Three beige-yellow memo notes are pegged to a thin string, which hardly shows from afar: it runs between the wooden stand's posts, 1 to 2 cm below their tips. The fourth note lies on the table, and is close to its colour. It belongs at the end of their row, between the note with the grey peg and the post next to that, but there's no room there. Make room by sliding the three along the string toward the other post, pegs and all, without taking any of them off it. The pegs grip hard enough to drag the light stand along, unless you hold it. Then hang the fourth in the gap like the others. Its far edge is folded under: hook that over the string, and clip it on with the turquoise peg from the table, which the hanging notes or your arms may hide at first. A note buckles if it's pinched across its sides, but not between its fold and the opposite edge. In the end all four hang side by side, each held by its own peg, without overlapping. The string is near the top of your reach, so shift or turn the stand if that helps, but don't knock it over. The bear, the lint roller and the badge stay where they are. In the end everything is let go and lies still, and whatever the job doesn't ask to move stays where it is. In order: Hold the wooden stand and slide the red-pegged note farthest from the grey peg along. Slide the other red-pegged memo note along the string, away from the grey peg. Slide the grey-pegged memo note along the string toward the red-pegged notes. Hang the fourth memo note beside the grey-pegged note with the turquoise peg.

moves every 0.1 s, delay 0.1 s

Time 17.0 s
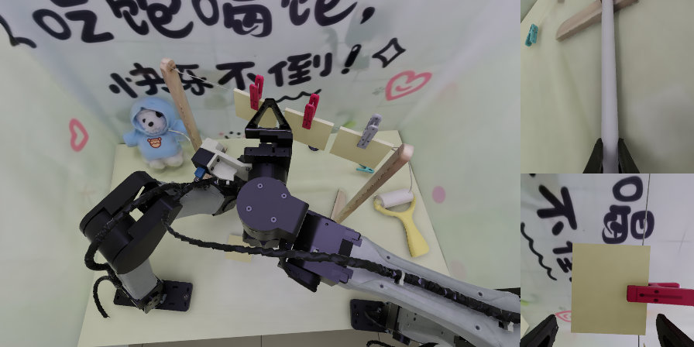C565 R506585314506501600497400501089 L517687310576564505465548419014

R494498505500497500483 L496507494497500502490
R490497503500497500483 L496507494497500502490
R491498502500497500473 L496507494497500502490
R492499502500497500481 L496507494497500502490
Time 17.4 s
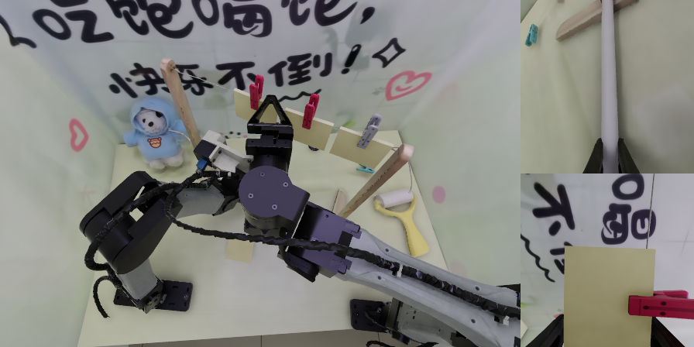C565 R505585317506500600498400501064 L517687310576564505465548419014

R480505501499493497490 L496507494497500502490
R466510502498488495491 L496507494497500502490
R456510507498488495491 L496507494497500502490
R446510511498488495490 L496507494497500502490
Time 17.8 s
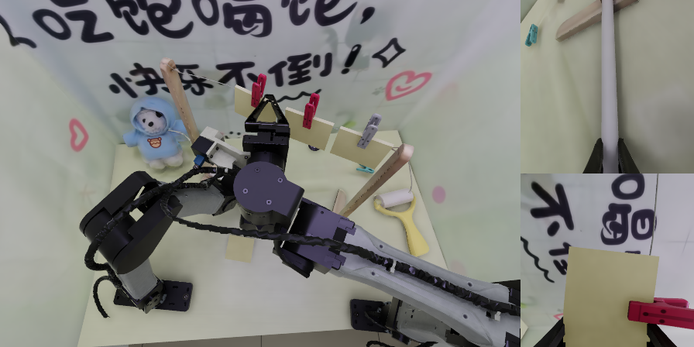C565 R505585318509500600498400500064 L517687310577564505465548419014

R437511513498486495490 L496508494497500503490
R436513512497487494490 L497507495498499502490
R439512510497487493490 L498507496498499502490
R440509509498488494490 L498507496498499502490
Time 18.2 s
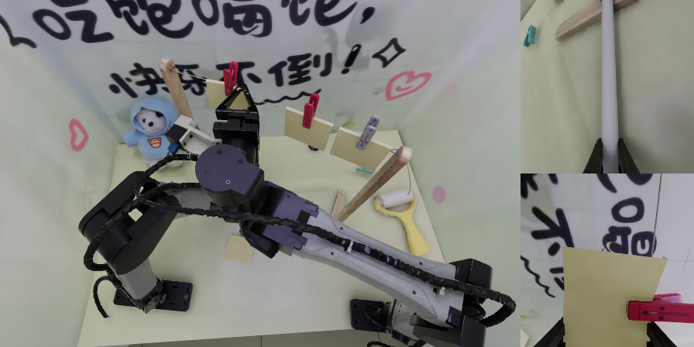C565 R493585324508500600499400500064 L516687310576564504464547420014

R452511504497488494490 L498507497498499502490
R458514499497486493490 L498507497498498502490
R468515494497486492490 L499507497498498502490
R469515494497486492490 L499506497498498502490
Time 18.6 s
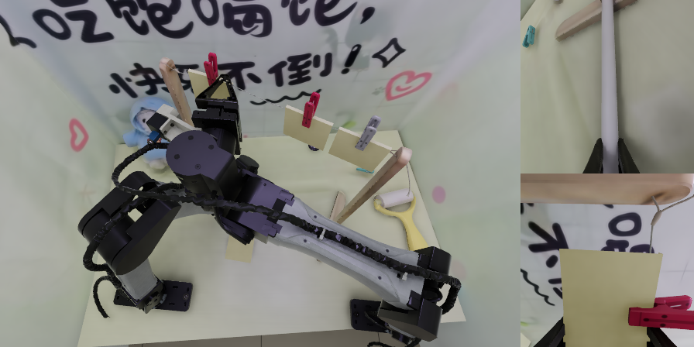C565 R487584327510500600500400500064 L516687310576565503464547420014

R477508497498490495490 L499507497498498502490
R485501499499494497490 L499506497498498502490
R485501499499494498490 L499507497498498502490
R484502499500494498490 L499506497498498502490
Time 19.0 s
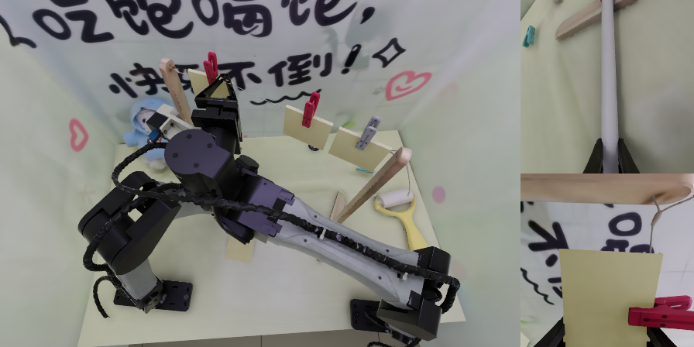C565 R487584327510500599499400500064 L516687310576565503464547420014

R484503499500493498490 L499506497498498502490
R484503499500493499490 L499507497498498502490
R484503499500493499490 L499506497498498502490
R484503499500493499490 L499507497498498502490
R484503499500493499490 L499507497498498502490
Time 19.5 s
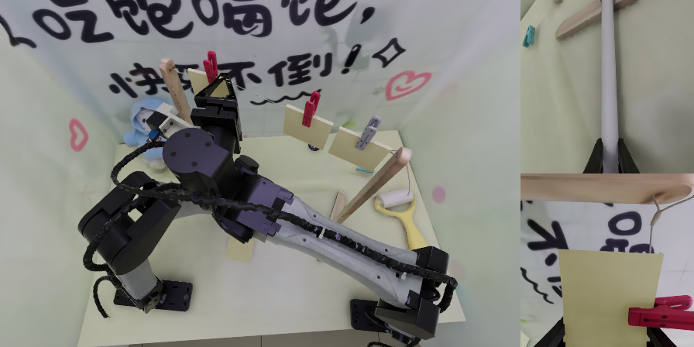C565 R487583327511500599499400501064 L516687310576565503464547420014

R484503499500493499490 L499506497498498502490
R485503498500493499490 L499506497498498502490
R485503498500493499490 L499507497498498502490
R485503499500493499490 L499507497498498502490
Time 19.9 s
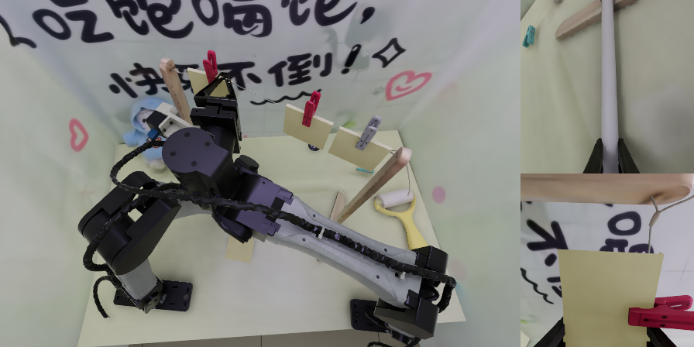C565 R487583327511500599499400500064 L516687310576565503464547420014

R485503499500493499490 L499506497498498502490
R485503498500493499490 L499506497498498502490
R485503498500493498490 L499506497498498502490
R485503498500493498490 L499507497498498502490
R485503498500493498490 L499506497498498502490
R485504498499493499490 L499507498498498502490
R478512494498489496490 L499507497498498502490
R471520489497484493490 L499507497498498502490
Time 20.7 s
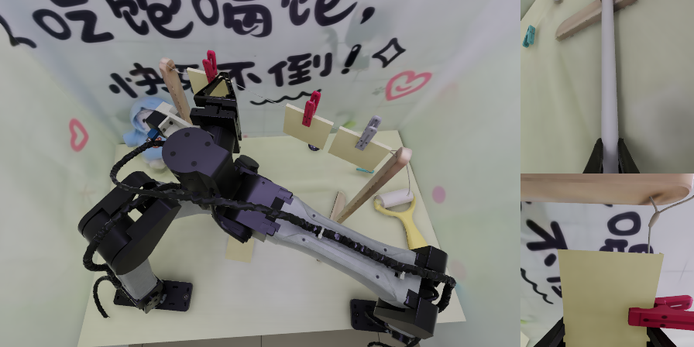C565 R487583328511500599499400500064 L516687310576565503464547420014

R471520489497485493490 L499506497498498502490
R474517489497486494490 L499507497498498502490
R485510493498490495490 L499507497
R486510494498491495490 L499507498
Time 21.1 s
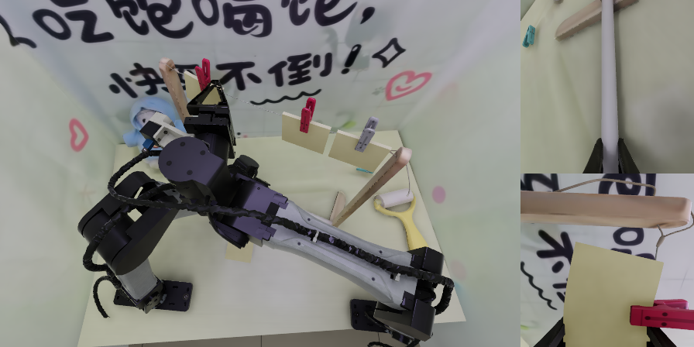C565 R483586326506501600498400501064 L516687310576565503464547420014

R486510494498491494490 L499507498
R486509494498491494490 L499507498
R487509495498491494490 L499506498
R487509495498492494490 L499507498
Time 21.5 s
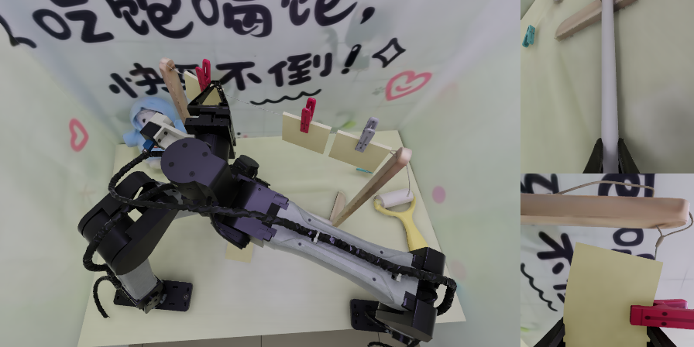C565 R483586326504500600499400500064 L516687310576565503464547420014

R488509496498493494490 L499507498
R488509496498494494490 L499506498
R488509496498494494490 L499507498
R488509496498495494490 L499507497
R488509496498495494490 L499506498
R488509496498495494490 L499506498
R488509496498495494490 L499507498
R488509496498495494490 L499506498
R488509496498495494490 L499506498
R488509496498495494490 L499507498
R488509496498495494490 L499506498
R488509496498495494490 L499507497
R488509496498495494490 L499506498
R488509496498495494490 L499506497
R488504501499496497490 L499506498
R488499506500497500490 L499506498
R486498507500496500490 L499507498
